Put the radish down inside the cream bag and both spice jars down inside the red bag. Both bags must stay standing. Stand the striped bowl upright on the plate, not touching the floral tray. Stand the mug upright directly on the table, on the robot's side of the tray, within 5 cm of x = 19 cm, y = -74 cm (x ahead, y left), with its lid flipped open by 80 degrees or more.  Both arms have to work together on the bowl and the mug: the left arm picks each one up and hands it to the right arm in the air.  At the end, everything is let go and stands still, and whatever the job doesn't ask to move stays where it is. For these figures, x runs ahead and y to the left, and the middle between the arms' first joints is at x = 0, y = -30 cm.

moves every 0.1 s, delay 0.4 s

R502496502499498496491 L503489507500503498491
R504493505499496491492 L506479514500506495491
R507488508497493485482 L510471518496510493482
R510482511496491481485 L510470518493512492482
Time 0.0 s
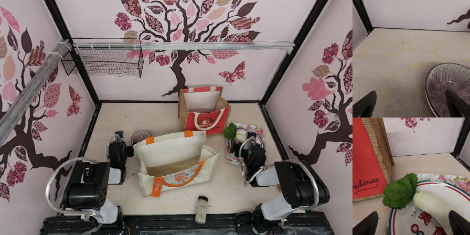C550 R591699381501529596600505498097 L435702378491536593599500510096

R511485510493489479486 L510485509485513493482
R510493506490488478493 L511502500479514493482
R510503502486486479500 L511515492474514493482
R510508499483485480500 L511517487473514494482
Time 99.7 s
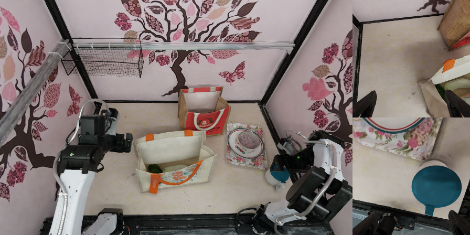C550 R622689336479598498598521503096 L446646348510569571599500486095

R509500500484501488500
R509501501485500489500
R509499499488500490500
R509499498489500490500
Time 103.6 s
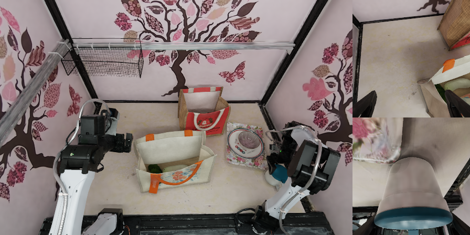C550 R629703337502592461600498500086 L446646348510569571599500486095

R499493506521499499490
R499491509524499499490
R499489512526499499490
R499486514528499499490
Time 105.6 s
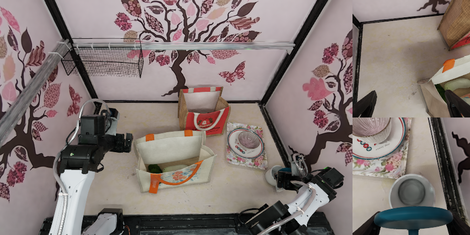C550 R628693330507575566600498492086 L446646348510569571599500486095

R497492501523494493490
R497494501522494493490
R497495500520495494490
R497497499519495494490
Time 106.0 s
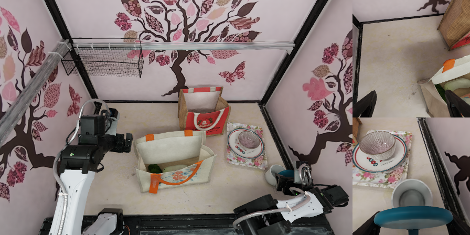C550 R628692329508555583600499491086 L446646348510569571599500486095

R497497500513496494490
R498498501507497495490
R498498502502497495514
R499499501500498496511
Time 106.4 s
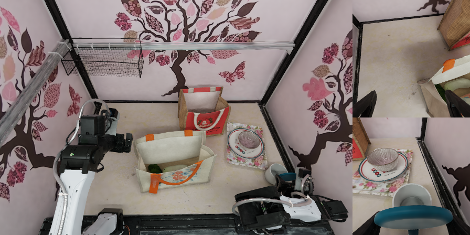C550 R628691328507536593600499493086 L446646348510569571599500486095

R499500501499499497511
hold
hold
R500498501
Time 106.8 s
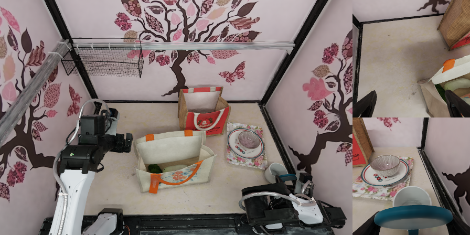C550 R628691328507530595600497494096 L446646348510569571599500486095

R500485501
R500471500
R501454500498500501500
R500446500497499503500
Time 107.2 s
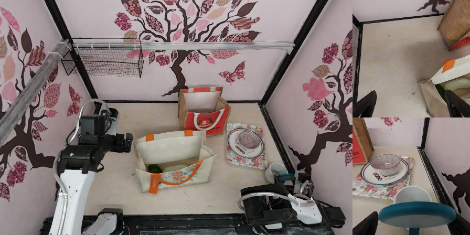C550 R628691328507530595600495495096 L446646348510569571599500486095

R497461499489499507500
R495479498483499510500
R493491496477500511500
R494494492474502511500
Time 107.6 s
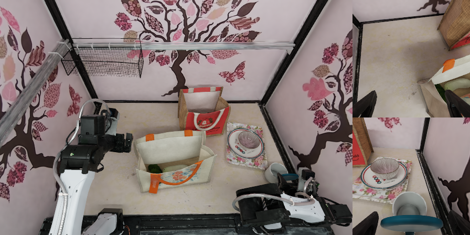C550 R630679328508531595599490495096 L446646348510569571599500486095

R495493489474504509500
R495492486474505507500
R495494485477505507500
R495495486481505506500
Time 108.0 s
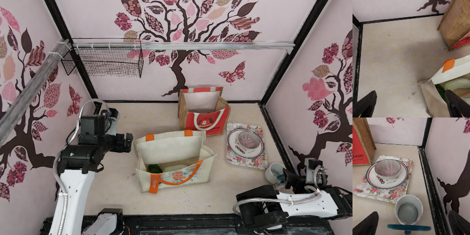C550 R629671329504548588600492499096 L446646348510569571599500486095

R496499489487505505500
R497501492492504504500
R498501495496503503500
R500499497498502502500
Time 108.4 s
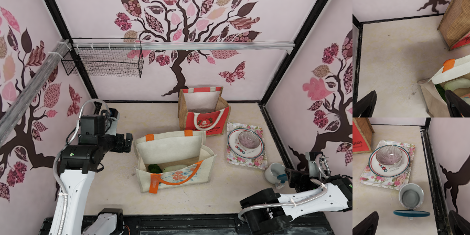C550 R628668326505566575600495498096 L446646348510569571599500486095

R500497499
R500497499
R501496500
R501497500
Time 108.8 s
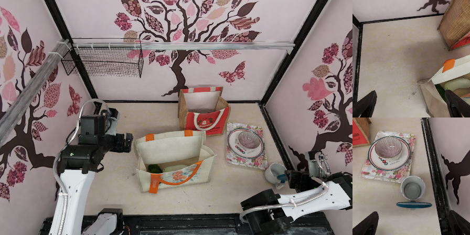C550 R627669324504571571600498496096 L446646348510569571599500486095

hold
hold
hold
R500501504495498502500
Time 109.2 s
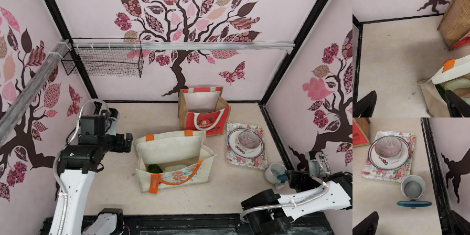C550 R627668324504571570600499495096 L446646348510569571599500486095

R500503508491496504500
R500507514484494505500
R503512515479496506500
R505516516475498505500
R508518516473501503500
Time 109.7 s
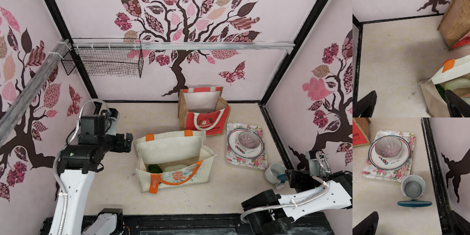C550 R627668325502573568600499498096 L446646348510569571599500486095

R509520515473503501500
R510522513472505500500
R509526511472507499500
R509527509472507498500
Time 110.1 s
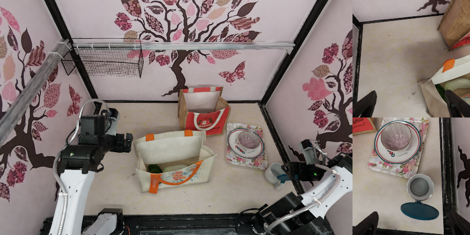C550 R626672333489586549599508508096 L446646348510569571599500486095

R508528507472507496500
R508525505474507495500
R506519501480506495500
R506515498483505494500
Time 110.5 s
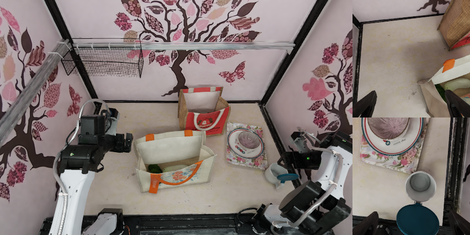C550 R627679339488596524599511505096 L446646348510569571599500486095

R505512497485504494500
R504512499486502495500
R503512499487502496500
R502510497489501496500
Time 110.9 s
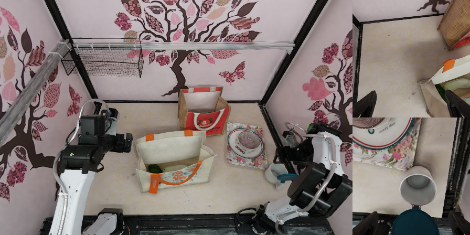C550 R629686342492600503600508498096 L446646348510569571599500486095

R502508497490501496500
R501508497490500496500
R502509498490500496500
R501509498491500497500
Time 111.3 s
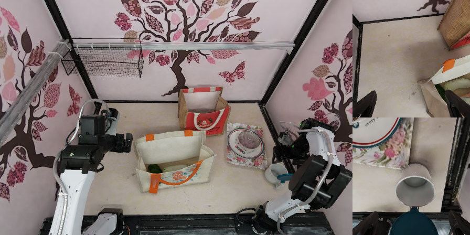C550 R629690344495600492600504496096 L446646348510569571599500486095

R501505496493500498500
R501502496495500498500
R501501496496500499500
R500501496497499499500
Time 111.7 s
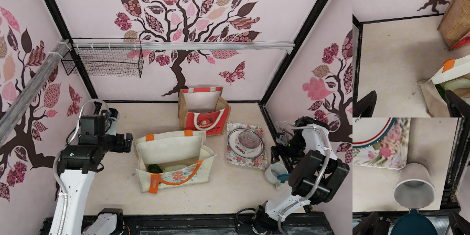C550 R629692344498599485600501495096 L446646348510569571599500486095

R500502496497499500500
R500502496497499500500
R499502497
R499501498
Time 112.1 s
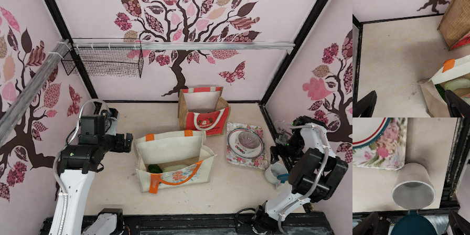C550 R629692344499599483600500494096 L446646348510569571599500486095

hold
hold
hold
hold
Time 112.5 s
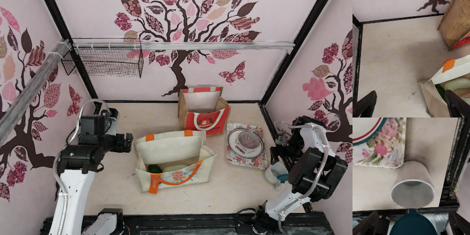C550 R629692344500598481600499495096 L446646348510569571599500486095

R500511497
R499522495
R499532493
R501535495
R504533499504500498500
R505532501505500498500
R503524504505500499500
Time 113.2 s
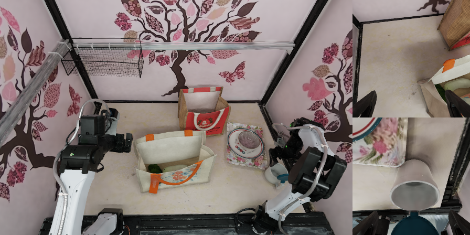C550 R628698341498597477600501495096 L446646348510569571599500486095

R498521503504500503500
R493518504503500506494
R489516503503500508494
R487515502503500509488
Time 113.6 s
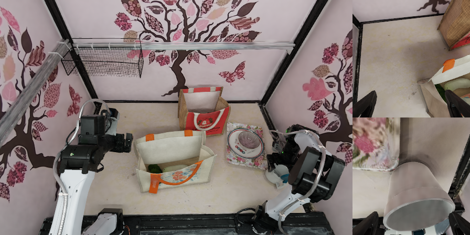C550 R631704339506597477600493496096 L446646348510569571599500486095

R486515502502500509488
R485515502502500510488
R485516502502500510488
R490510502502500507488
